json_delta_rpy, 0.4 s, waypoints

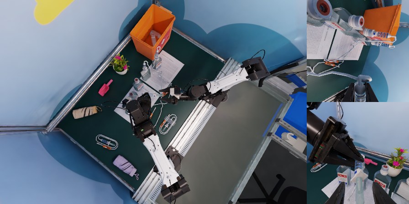R 277 9 241, 81 58 -2, 58 -81 1, 40. L 339 57 239, 38 -72 -58, 35 -47 81, 17. Camera 211 167 941, 11 -14 -98, -80 -60 0

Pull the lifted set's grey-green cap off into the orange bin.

{"right": {"position": {"x": 0.1, "y": 0.4, "z": -0.8}, "rotation": {"roll": 0.1, "pitch": -0.6, "yaw": 0.2}}, "left": {"position": {"x": -1.1, "y": -0.6, "z": -1.3}, "rotation": {"roll": -0.3, "pitch": -0.1, "yaw": -0.2}, "grip": 0.00}}
